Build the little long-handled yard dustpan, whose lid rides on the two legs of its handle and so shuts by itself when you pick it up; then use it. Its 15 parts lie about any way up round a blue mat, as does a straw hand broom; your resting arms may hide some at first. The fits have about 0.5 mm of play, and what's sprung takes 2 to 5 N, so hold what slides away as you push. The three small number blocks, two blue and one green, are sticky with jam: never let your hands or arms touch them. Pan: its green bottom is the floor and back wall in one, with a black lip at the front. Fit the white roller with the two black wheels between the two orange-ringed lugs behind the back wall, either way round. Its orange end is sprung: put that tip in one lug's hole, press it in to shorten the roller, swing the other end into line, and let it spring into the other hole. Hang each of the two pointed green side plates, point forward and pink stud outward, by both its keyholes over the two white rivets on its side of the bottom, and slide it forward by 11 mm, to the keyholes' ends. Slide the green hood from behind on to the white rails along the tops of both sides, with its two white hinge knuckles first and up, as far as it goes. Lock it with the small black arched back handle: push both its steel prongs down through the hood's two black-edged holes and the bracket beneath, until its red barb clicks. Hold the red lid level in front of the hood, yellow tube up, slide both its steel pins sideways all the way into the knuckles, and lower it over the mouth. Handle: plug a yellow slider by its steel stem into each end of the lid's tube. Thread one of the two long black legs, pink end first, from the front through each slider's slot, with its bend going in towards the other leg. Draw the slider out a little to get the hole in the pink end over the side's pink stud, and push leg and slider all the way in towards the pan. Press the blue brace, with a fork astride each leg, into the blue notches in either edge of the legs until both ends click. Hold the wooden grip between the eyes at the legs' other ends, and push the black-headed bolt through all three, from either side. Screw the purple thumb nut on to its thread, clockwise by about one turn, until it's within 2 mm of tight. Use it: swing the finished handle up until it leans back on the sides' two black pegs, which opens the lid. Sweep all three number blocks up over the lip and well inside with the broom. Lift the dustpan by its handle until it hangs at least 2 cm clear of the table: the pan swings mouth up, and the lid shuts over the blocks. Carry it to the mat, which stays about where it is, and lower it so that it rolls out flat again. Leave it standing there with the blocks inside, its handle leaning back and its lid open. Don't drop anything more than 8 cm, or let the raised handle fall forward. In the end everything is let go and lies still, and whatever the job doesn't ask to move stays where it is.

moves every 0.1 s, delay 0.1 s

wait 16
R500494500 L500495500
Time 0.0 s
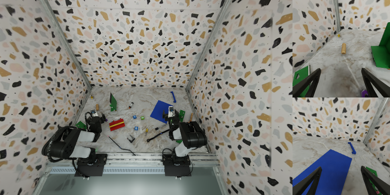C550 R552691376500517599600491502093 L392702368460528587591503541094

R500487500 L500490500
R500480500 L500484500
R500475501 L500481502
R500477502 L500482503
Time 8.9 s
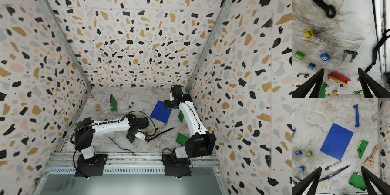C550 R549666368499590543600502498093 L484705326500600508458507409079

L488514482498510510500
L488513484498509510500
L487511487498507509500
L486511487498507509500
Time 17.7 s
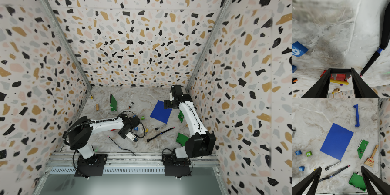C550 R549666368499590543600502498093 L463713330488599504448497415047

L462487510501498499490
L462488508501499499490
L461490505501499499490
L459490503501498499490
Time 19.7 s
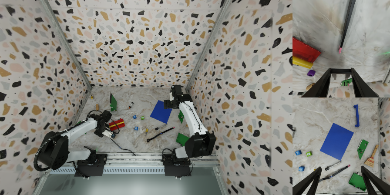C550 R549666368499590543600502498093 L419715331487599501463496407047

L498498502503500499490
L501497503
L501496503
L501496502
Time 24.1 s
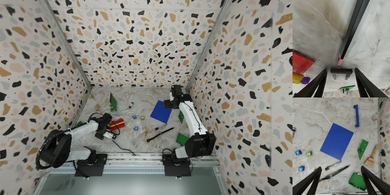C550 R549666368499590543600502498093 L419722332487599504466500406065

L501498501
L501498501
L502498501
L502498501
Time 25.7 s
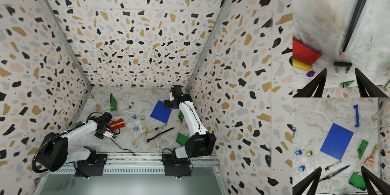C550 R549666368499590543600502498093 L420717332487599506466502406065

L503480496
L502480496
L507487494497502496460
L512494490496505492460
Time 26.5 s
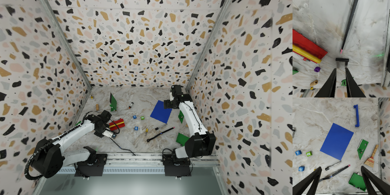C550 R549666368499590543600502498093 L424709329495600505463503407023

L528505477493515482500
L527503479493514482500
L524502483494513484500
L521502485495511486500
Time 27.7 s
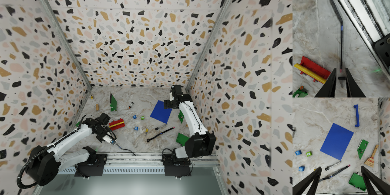C550 R549666368499590543600502498093 L440709319526596494444509418023

L507502496498504495500
L507502496498503495500
L506502497498503496500
L506502497499503496500
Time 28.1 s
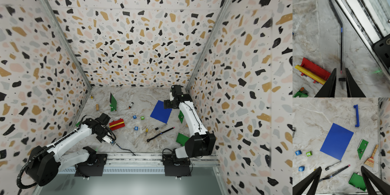C550 R549666368499590543600502498093 L441709318527596493443510418023

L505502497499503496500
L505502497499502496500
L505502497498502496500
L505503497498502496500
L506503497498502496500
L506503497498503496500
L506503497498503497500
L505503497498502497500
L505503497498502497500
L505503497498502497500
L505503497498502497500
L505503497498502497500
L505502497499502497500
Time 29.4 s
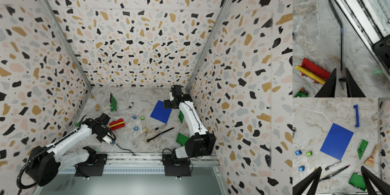C550 R549666368499590543600502498093 L441709318527596493443510418023

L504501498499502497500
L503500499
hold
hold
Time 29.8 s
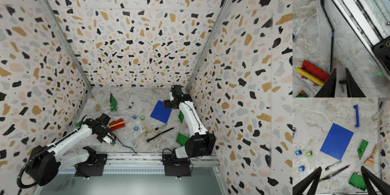C550 R549666368499590543600502498093 L442709317529595491442510419023

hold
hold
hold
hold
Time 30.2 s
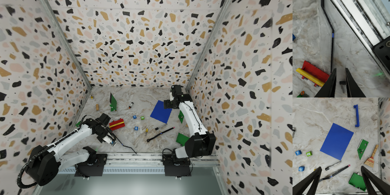C550 R549666368499590543600502498093 L442709317530595491442511420023

L506505506500502501512
L513509512501504502512
L518511517502506502507
L519510521503506502500
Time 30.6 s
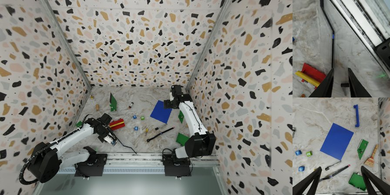C550 R549666368499590543600502498093 L444712317529595488439508421034

L516504523506504501500
L513502521508502500500
L509503516507500500500
L506506512505499501500
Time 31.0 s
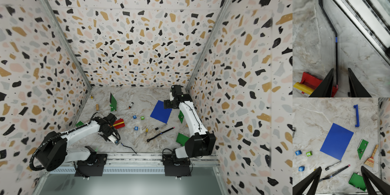C550 R549666368499590543600502498093 L449716320527595486434508425034

L502505508504498501500
L500507506503498502500
L500508504502498502500
L500508504502498502500
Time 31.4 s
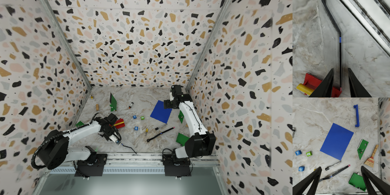C550 R549666368499590543600502498093 L451717322529595488434510426034

L501509503502498502500
L500508503502498502500
L500505504502498503500
L499503504502497503500
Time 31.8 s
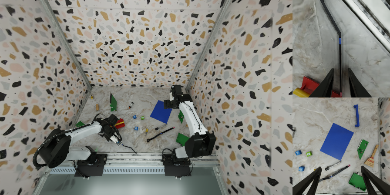C550 R549666368499590543600502498093 L451720321529595488434511426034

L498501504502497503500
L498501504502497502500
L497501503501498502500
L497501503501498503500
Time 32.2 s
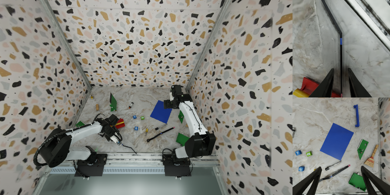C550 R549666368499590543600502498093 L452720322529595489434511426034

L497501503501498503500
L497501503501498503500
L497500503501498502500
L497500503501498502500
L497500503501498502500
L497500503501498502500
L497500503502498502500
L497500503501498502500
L497500503501498502500
L497500503501498502500
L498500502501498502500
L498500502501498502500
L497500503501498502500
L497500503501498502500
L497500503502498502500
L498500502502498502500
L497500503501498502500
L497500503501498502500
L497500503501498502500
L498500502
L498500502
L498500503501498502500
L497500503501498502500
L497500503501498502500
L497500503501498502500
L498500503501498502500
L498500503
L498499502
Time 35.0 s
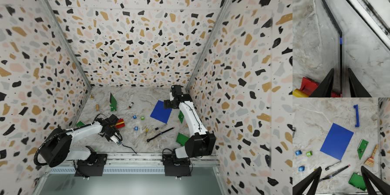C550 R549666368499590543600502498093 L452720322528595489434511426034

L498499502
L498499502
L498499502
L498499502
L499499502
hold
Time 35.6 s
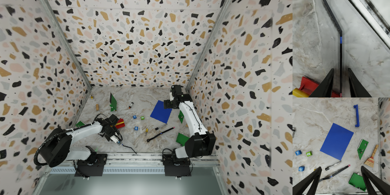C550 R549666368499590543600502498093 L451720322527596489435510425034

hold
hold
L500499501501500500466
L500499501501500500466
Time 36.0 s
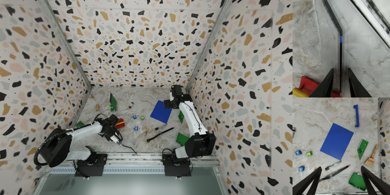C550 R549666368499590543600502498093 L451721322527596490435510424024

L500499501501500500487
hold
hold
L501499501
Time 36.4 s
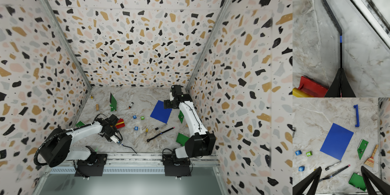C550 R549666368499590543600502498093 L451721322527596490435510424004

L501499501
L501499501
L501499501
L501499502
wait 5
L501492501
L501485501
L501479501
L501476501
L501476498
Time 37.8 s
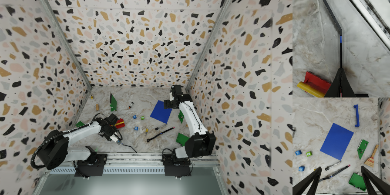C550 R549666368499590543600502498093 L451717323527596492436512424004

L499477496
L499477495497501500497
L499476496497501500497
L505479505497498500497
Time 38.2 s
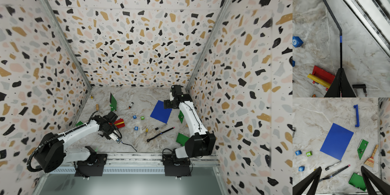C550 R549666368499590543600502498093 L451710324527596493436512424004

L510482514497494501497
L516485525497489501497
L519487531497486501497
L519488531498486501497
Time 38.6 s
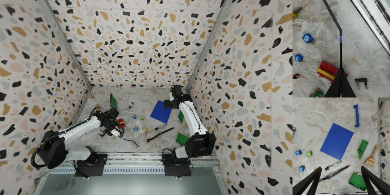C550 R549666368499590543600502498093 L453704328527596494440512421004

L521488533498485501497
L522490534498485501497
L522491536498484501497
L523494536498483500497
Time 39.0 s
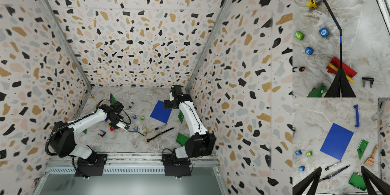C550 R549666368499590543600502498093 L460701341526596497454510412004

L523495537498483500497
L523496536499483500497
L524499537499483500497
L524501537499482500497
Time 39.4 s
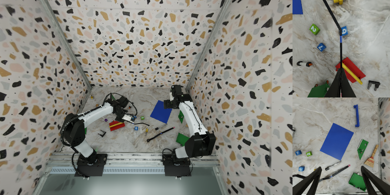C550 R549666368499590543600502498093 L467699354526597502469510405004

L524502537499482499497
L524505537499482499497
L524506537499482499497
L524507536499482499497
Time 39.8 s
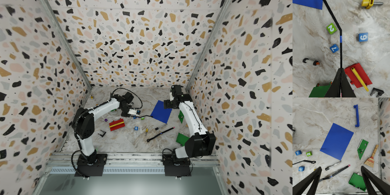C550 R549666368499590543600502498093 L474700366525597506487510401004

L524510536500482499497
L523512536500481499497
L521512533500482498497
L522515534500482498497
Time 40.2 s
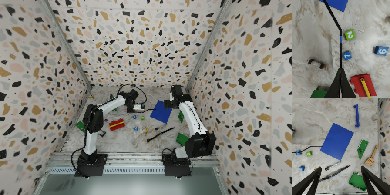C550 R549666368499590543600502498093 L481703378524596511505510401004

L521516533500482498497
L521515532501483498497
L514511520500488498497
L511510516500490498497
